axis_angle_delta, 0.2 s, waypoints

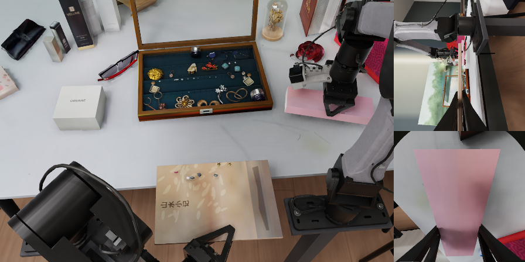R 262 -329 68, -1 1 -100, 97 -26 -1, 65. L -49 -38 83, 68 -73 -2, -3 0 -100, 7. Camera -254 19 719, 57 -2 -82, -7 -100 -3

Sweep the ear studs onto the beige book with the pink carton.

right position: -0.5 -1.7 -4.0; rotation: -0.56 -0.36 0.75 1.5; gripper: 6.4
left position: 7.0 -0.9 6.1; rotation: 0.71 -0.36 -0.61 3.7; gripper: 0.0
